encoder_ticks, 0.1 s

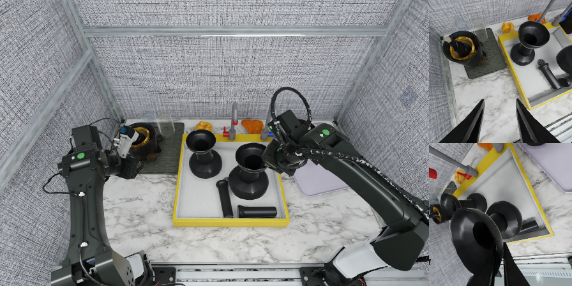R joints 37 87 94 -71 4 68, 285 -101 257, 38 21 -90, -45 -81 -38, 10. L joints 22 69 72 -62 27 33, 293 334 253, 59 -26 -76, -36 -93 5, 50. Camera -132 76 862, 64 0 -77, 0 -100 0
2473,3032,3117,1241,2088,2819,10,2293,2835,2871,1342,2360,2428,50

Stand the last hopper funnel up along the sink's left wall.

2539,3064,3194,1225,2097,2865,0,2293,2835,2871,1342,2360,2428,50
